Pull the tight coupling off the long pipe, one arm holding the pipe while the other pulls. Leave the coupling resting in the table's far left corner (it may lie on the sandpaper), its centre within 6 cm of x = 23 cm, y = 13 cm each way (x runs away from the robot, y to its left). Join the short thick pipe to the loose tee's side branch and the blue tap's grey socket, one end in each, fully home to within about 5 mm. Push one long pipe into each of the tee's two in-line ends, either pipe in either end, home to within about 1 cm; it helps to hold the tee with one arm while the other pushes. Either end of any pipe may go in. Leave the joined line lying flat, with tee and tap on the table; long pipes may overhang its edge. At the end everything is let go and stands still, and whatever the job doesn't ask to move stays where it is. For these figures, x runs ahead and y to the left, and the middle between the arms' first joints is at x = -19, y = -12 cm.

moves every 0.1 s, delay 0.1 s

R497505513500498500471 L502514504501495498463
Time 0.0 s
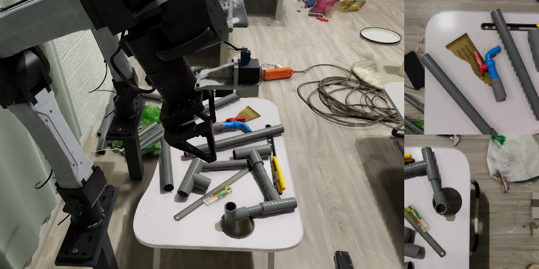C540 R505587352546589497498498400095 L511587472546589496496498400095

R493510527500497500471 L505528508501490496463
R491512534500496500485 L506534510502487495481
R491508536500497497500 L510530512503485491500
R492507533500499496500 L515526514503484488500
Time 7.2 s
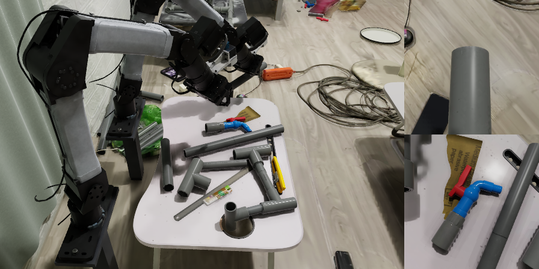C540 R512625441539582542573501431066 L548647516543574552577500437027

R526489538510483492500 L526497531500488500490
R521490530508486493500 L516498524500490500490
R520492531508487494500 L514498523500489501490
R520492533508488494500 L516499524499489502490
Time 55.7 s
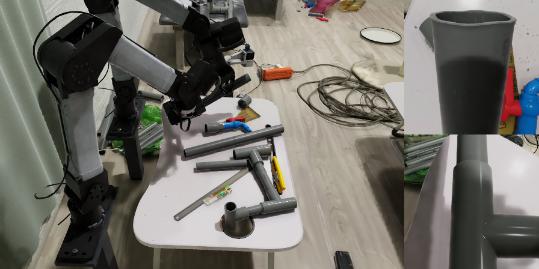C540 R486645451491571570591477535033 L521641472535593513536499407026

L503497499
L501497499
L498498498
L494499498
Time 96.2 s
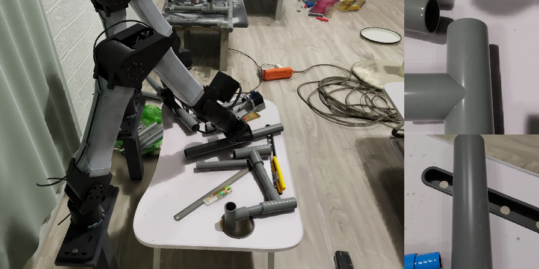C540 R537660442566571525536500407027 L485659466534571438413500451032

R486460482498495503490 L500462501
R481460475499491502490 L501462501
R478462472500488500490 L499465498
R477468473501487499490 L497469496497501503490
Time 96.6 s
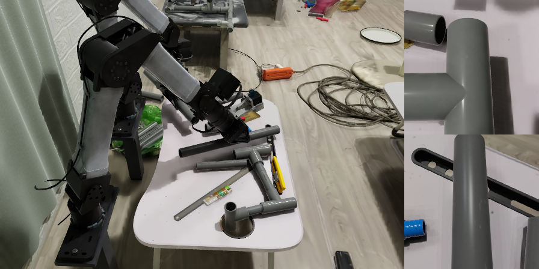C540 R532655434561576525540498409027 L485651467534572440413501452032

R476472474501485499490 L498474493498503502490
R476473475502484499490 L499478491499505501490
R476473475502483498490 L500480489499507501490
R484475486502487497490 L501483491500505500490
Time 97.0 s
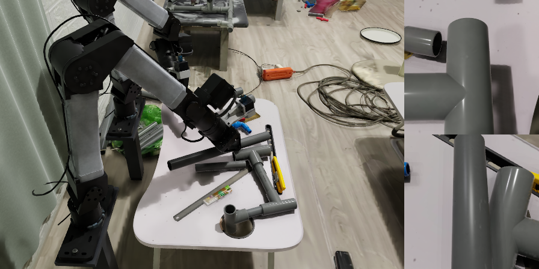C540 R524652422555578530550498414027 L485646465531572438411498454032

R482478485501486498490 L502486490500507500490
R480479482501485499490 L502489487500509499490
R474479475501484499490 L502490483500511499490
R481479482502487498490 L503490488500508499490
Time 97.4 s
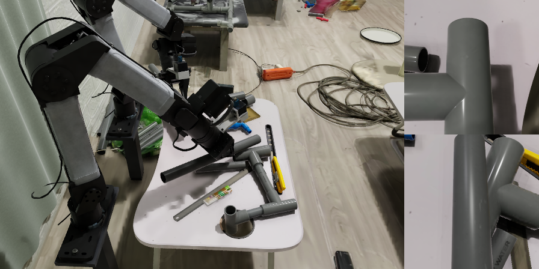C540 R518650413549579535560498420027 L484645461525571435407498462032

R478481484501486499490 L504490489500508499490
R476482482501484500490 L505491488500509499490
R471482476501483500490 L505491484500511499490
R478482482501486499490 L505492488499508499490
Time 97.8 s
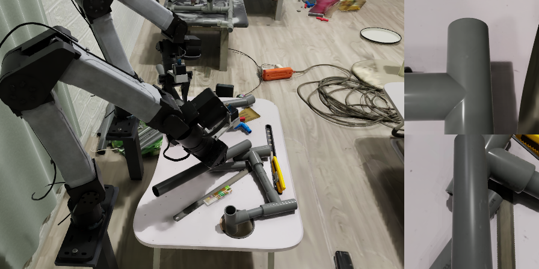C540 R512648404544581539567499426027 L484645456517572432404498473032

R475484485501483500490 L506492488499508499490
R472485483501480501490 L508492485499510499490
R472485482501481500490 L508492484500511498490
R473482486500477499490 L509493485500510498490
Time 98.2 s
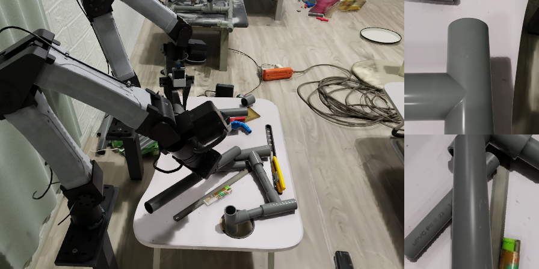C540 R506646394537582543575500434027 L483645451508571430401497485032

R474481493499473499490 L509495486499508498490
R476480498498469500490 L509498490499505498490
R480479500497469499490 L509500494499502498490
R480481502497468500490 L509501497
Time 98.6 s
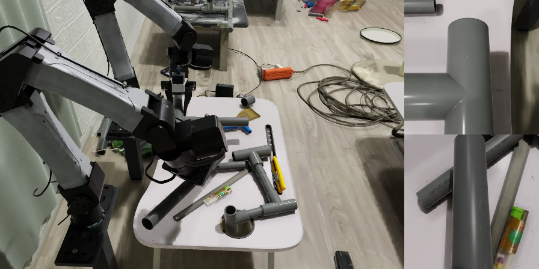C540 R500645388525585546588500452027 L484646447501571430400497496032

R477483501497468501490 L507504498
R478483500497469501490 L505506497
R477482500497469501490 L504506497
R479483503496473501490 L505502497
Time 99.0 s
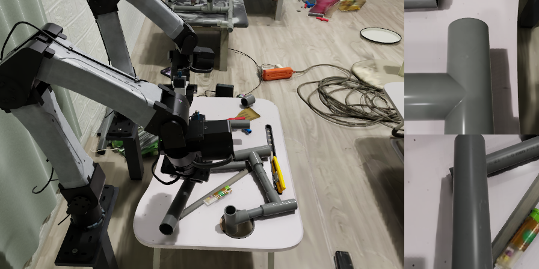C540 R495643387509588547598499483027 L484650447501572430400498496032

R479485505496477502490 L505498498
R481488510495485501490 L505496497
R484490514495490501490 L504495497
R487490514496495501490 L503495497
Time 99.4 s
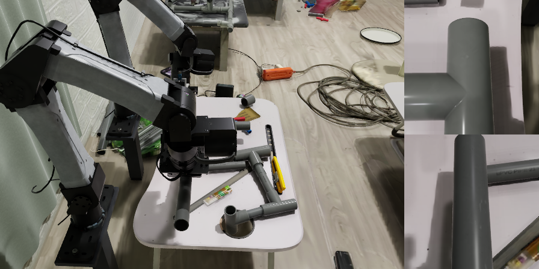C540 R491642388500590544600500500027 L485651447502572431400499496032

R491489511496498500490 L502494497
R492489509497501500490 L502495497
R493489509497502499490 L503495497
R494489509498502499490 L503495498
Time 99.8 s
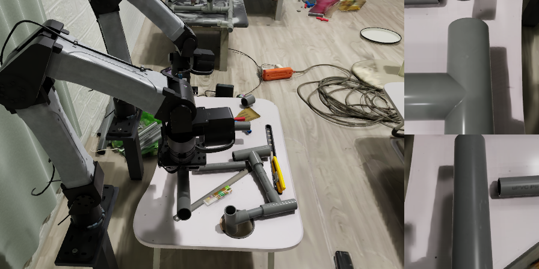C540 R489643392497591541600501505027 L485651447502572430400498496032

R494490510498502499490 L502495499
R495491508 L502496500
R495491505 L501497500
R496491502
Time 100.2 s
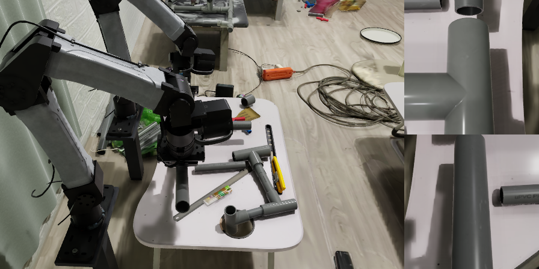C540 R488642394497592539600502505027 L485650446502571429400498495032

R496490501
R496490502
R496490502
R496491501
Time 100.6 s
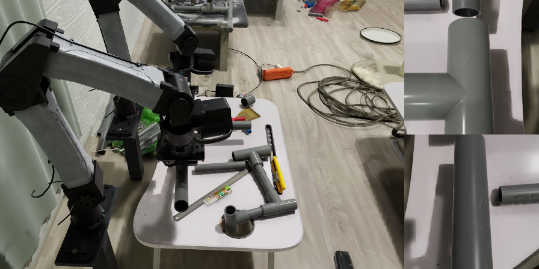C540 R489642394498592539600501504027 L485649446502571429400498495032

R496494501
R497497500
R499498500
R501498500
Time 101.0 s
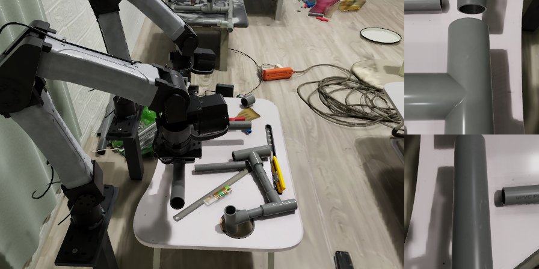C540 R487641395498592539600501503027 L485649446502571429400498495032

R502498500
R503498500
R503498501
R503498501
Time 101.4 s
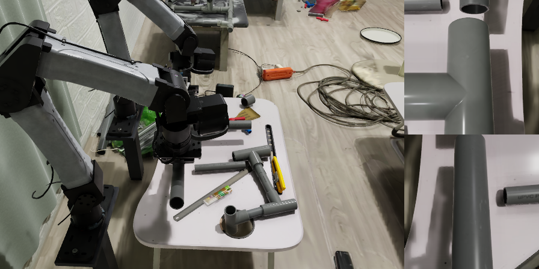C540 R487640395498592539600501503027 L485649446502571429400498495032

hold
hold
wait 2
R502499504496500500490
R504499508493500500490
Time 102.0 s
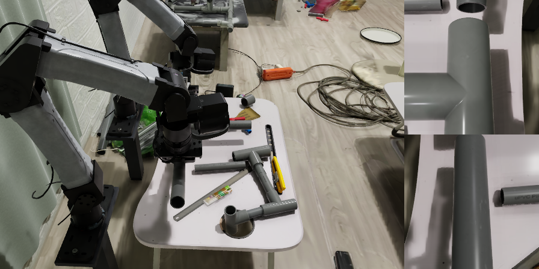C540 R487640395498592538600501503027 L485649446502571429400498495032

R503500511494500500490
R502504510497502502490
R500507508498502502490
R501507509
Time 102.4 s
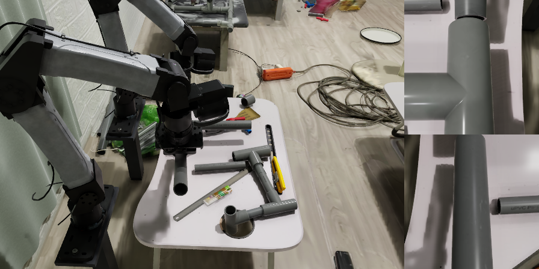C540 R488639399498594535600500505027 L485649446502571429400498495032

R502506510500501501490
R503506509502501501490
R503506508
R502504508503501501490
